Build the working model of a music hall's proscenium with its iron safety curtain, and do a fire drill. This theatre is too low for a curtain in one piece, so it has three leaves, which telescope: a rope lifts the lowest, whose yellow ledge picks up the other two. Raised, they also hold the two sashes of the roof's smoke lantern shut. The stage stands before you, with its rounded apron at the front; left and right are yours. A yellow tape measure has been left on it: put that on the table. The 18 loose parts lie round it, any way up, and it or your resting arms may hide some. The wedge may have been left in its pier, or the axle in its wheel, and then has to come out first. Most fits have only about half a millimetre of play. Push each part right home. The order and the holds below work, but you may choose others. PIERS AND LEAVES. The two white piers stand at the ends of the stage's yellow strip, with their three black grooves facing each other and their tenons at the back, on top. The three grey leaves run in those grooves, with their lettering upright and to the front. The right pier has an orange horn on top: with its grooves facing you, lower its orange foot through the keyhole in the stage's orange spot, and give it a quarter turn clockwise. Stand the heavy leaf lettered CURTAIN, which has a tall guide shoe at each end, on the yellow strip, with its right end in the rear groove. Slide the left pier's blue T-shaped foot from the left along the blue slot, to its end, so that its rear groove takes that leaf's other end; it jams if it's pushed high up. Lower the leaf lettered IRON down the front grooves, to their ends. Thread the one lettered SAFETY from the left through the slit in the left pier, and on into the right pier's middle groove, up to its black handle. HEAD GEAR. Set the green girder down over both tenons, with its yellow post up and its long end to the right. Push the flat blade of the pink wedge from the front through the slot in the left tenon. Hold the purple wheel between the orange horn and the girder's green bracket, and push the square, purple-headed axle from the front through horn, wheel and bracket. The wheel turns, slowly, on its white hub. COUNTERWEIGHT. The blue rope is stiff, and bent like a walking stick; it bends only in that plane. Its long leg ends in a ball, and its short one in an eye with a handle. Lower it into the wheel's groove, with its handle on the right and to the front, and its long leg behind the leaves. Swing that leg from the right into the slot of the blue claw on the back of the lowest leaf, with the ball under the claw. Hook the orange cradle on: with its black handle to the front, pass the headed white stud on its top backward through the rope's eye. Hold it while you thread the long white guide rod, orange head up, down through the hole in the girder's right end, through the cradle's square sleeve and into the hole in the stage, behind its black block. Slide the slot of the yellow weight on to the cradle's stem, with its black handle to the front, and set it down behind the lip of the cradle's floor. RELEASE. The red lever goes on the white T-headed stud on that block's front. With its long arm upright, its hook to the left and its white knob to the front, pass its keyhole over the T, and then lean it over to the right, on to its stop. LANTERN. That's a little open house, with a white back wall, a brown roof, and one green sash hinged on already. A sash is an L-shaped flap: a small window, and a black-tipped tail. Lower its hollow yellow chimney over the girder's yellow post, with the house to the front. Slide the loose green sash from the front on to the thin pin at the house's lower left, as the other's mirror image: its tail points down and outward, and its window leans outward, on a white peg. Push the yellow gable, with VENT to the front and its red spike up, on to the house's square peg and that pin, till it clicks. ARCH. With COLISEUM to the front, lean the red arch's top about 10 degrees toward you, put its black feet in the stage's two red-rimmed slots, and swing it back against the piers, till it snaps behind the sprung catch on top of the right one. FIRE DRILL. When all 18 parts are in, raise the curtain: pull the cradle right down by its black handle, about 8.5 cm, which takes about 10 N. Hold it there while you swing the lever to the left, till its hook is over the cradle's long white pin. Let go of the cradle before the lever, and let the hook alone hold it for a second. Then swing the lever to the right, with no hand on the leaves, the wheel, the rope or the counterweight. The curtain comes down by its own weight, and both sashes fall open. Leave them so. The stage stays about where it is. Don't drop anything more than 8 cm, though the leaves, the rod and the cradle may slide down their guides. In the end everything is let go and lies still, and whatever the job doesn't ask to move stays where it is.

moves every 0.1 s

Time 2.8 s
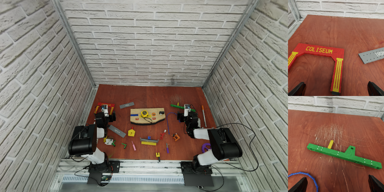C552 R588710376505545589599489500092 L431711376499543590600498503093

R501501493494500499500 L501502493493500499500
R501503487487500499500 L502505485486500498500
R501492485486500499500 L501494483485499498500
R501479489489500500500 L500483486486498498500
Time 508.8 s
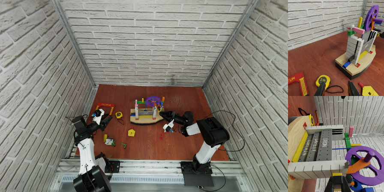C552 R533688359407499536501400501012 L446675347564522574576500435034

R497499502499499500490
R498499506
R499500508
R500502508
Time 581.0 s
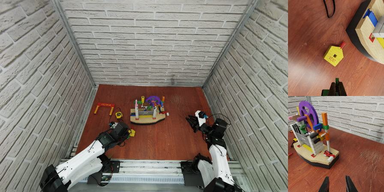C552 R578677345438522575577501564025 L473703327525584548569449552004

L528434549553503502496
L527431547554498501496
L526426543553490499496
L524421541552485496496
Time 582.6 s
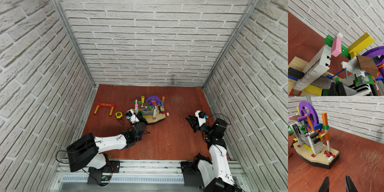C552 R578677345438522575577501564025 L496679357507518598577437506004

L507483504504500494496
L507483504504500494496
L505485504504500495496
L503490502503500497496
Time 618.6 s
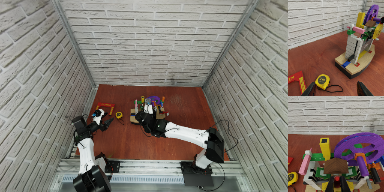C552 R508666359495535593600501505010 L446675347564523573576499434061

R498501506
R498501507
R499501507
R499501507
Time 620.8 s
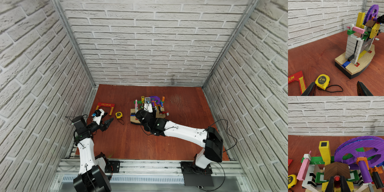C552 R508666362495535594600501505010 L446675347564523573576499434061

R499500505
R499500505
R500500505
R499500505
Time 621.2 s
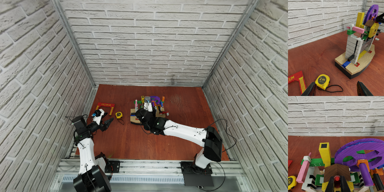C552 R507666363495535594600502504010 L446675347564523573576499434061

R499501505
R499501504
R499501503
R499501503
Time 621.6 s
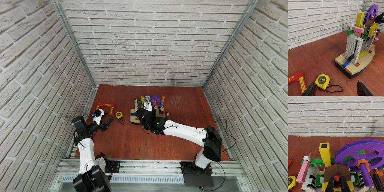C552 R507665363495535594600501505010 L446675347564523573576499434061

R500501503
R500501503
R500501503
R500501503
R499502503
R499501502
R499501502
R500501503
R500502502
R500501502500500501516
R500500501500500500516
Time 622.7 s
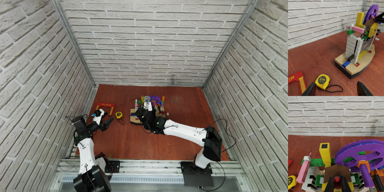C552 R507665363495535593600501505012 L446675347564523573576499434061

R500500501500500500513
R498498495
R497496493
R497495492
R497495492
R497496492
R499496494
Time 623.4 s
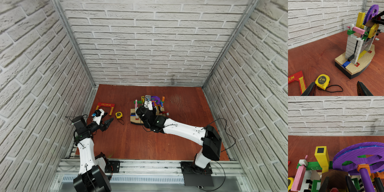C552 R508667366496536593600502504025 L446675347564523573576499434061

R499496494
R500496495
R502496497
R504497499
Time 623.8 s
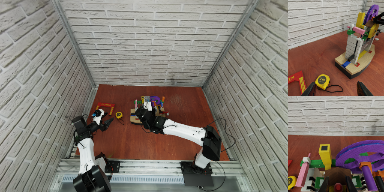C552 R507666364495536593600501505025 L446675347564523573576499434061

R504497500
R503497500
R502498499
R502497500
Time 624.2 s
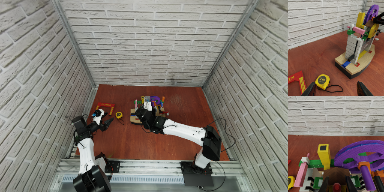C552 R507666364496536593600500504025 L446675347564523573576499434061

R502497500
R501497500
R501498500
hold
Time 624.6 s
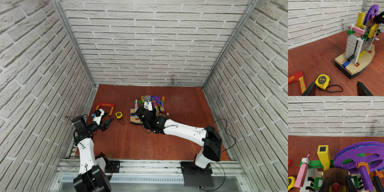C552 R508665364496535593600501504025 L446675347564523573576499434061

hold
hold
R502501487499501498500 L498508503491497498500
R504501474497501497500 L496516505482494496500
R501501464494495497500 L495522508473492494500
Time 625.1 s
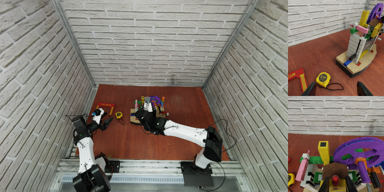C552 R508665360496537593600498505025 L445676348562527574578494437061

R498501462491489499500 L494526509467491493500
R501505466485478501500 L494530509461490494500
R504513467479467501500 L493533508456489495500
R516518468478457503500 L492532507453489499477
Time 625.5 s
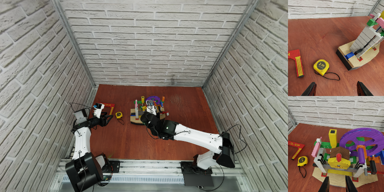C552 R510662349475546585597504526025 L442683355558549565581471450056

R525516470480450505500 L490534506449489501477
R538514475488452508500 L489533505448490506488
R540508477497453511500 L488533503447491509500
R542509480506458511500 L487530501448492514500
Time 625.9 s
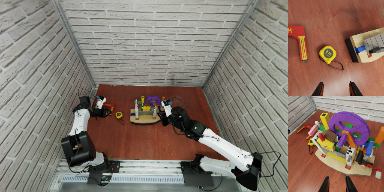C552 R531664346446551567582516554025 L438690364550577541587459472039

R543507483514463511500 L485529499449494517500
R545507485521469509500 L483527498451495522500
R548507487526474508500 L481525497452497526500
R549509489527481505500 L480526503457498529500
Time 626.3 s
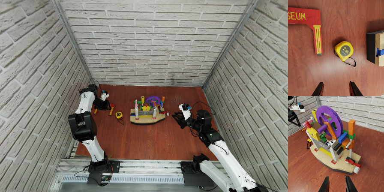C552 R555669345435536566574511567025 L434696375530595509595471489039

R550511491526487502500 L479526509462500531500
R544514494518494501500 L483530517473501529500
R541517498511501501500 L487531524483501527500
R527515498506501501500 L495532513487502518500
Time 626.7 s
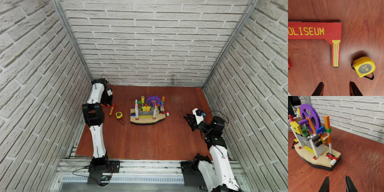C552 R575674346440525576578501562025 L431706389505600493599495490039

R518514497503500502500 L501531504490502511500
R506509497502497502500 L502528489489501505500
R500507497501495502500 L502525483489500502500
R495506497500494502500 L500520483491499502500
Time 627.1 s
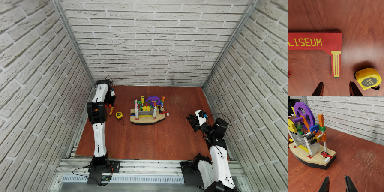C552 R579675346442523578580498560025 L433712391500599489599499488039

R496507497499495503500 L499516484491499502500
R496506498499496503500 L499511487493499502500
R496507498499496503500 L499508488494500502500
R497506498498497502500 L499508487493500502500
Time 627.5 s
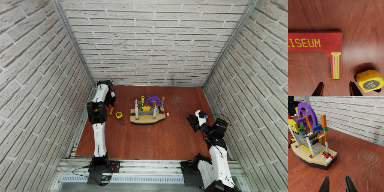C552 R578675345439522576578498562025 L433714390500599488599499488039

R498505498498498502500 L499507486493500502500
R499502499 L500505488494500501500
L501504489494500501500
L501503492496500500500
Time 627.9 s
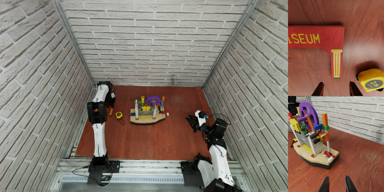C552 R577676345438522575577500564025 L432715388498599484599500488039

L500502495
L500502497
L501502499
hold
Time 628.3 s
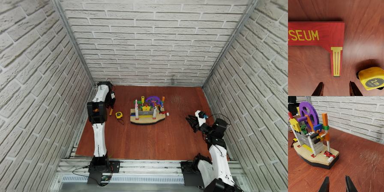C552 R577676345438522575577500564025 L432715387498598483599500488039

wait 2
L499510499
L498516498500499500500
L498518499
L498513505503500500500
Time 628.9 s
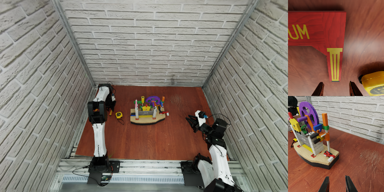C552 R577676345438522575577500564025 L432721384499597478599499488039

L498509509505500501500
L498507509505500501500
L498505507504500501500
L498504506504500501500
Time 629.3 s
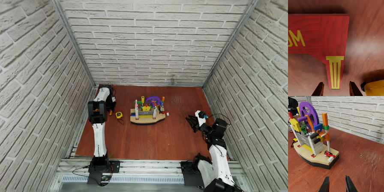C552 R577676345438522575577500564025 L432724384498598478599499488039

L497505507504500501500
L498505506504500501500
L498503506504500501500
L498503506504500500500
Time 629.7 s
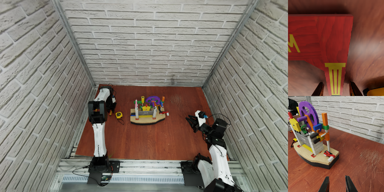C552 R577676345438523575577501564025 L432726383498598478599499488039

L498500507504500500500
L498498507504500500500
L498497507504500500500
L498497507504500500500
L498497507504500500500
L498497507504500500500
L498497507504500500500
L498497507504500500500
L498498507504500500500
L498497506504500500500
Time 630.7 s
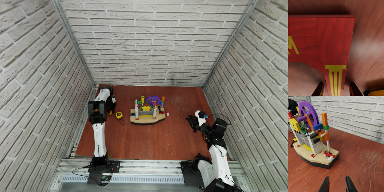C552 R578676345438523575577500563025 L432727384498598479599500488039

L498497505503499500500
L499498503
L500498501
L501498500
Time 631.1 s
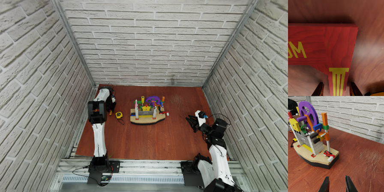C552 R578676345438523575577500563025 L431727385498598482599500489039

L501498499
L501498499
L501498499
L501498499
L501498499
L501498499
L501498498
L501498499
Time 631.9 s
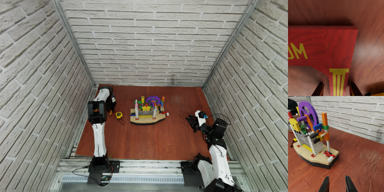C552 R578676345438523575577500563025 L431727385498598482599500489039

L500498499500500500462
L500498499500500500462
L500498499500500500480
L500498499500500500479
L500498499500500500479
L500498499
L500498499
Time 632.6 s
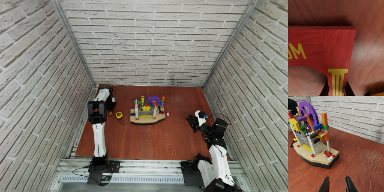C552 R578676345438523575577500563025 L431727385498598482599500489021

L501499499
L500499498
hold
hold
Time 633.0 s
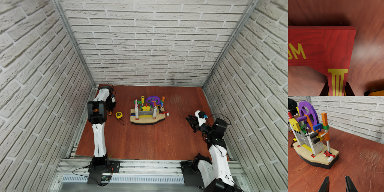C552 R578676345438523575577500563025 L431726385498598482599500489021

hold
hold
L500488495498501500490
L499476491496502500490
L500468496500509502490
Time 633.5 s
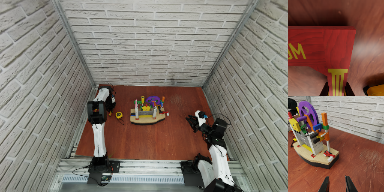C552 R578676345438523575577500563025 L431725383498598480599499489021

L501463506506515503490
L505461511512525505490
L507462514515531507490
L514463511517538509490
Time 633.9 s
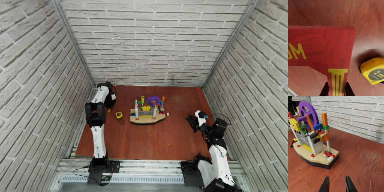C552 R578676345438523575577500563025 L432713384493599489596503474021

L517465510518541511490
L518466509520541512490
L518465511522539512490
L518464512525536513490
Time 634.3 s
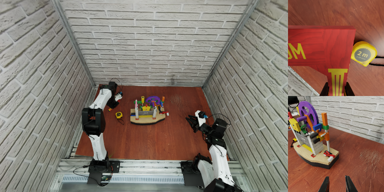C552 R578676345438523575577500563025 L440700380485598512576519438021

L519463514527533513490
L520461514530527513490
L521458515533523512490
L520454515537514511490
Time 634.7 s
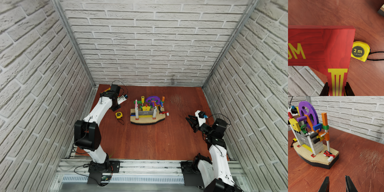C552 R578676345438523575577500563025 L447690376482590540553543427021

L520450514541508509490
L519446512545498506490
L518442509548491503490
L519441503551483498490
